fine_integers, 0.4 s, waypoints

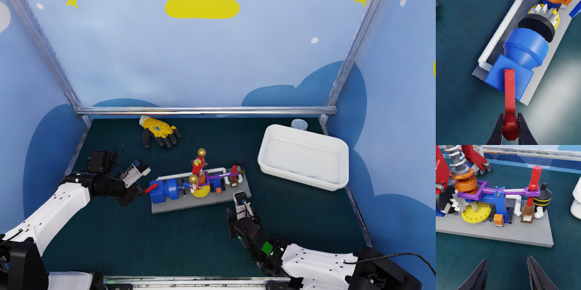R 243 -121 94, 87 28 -41, 30 -95 -1, 43. L 298 206 118, 35 -44 -83, -78 -63 1, 16. Camera -125 -58 883, 64 -1 -77, -1 -100 0
24273,-12130,9431,-24755,-3783,-15890,4256,29792,20628,11802,25054,-11961,7668,1573

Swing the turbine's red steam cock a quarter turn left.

24247,-12147,9372,-24746,-3764,-15916,4348,31197,21214,11802,22381,-15374,6847,0
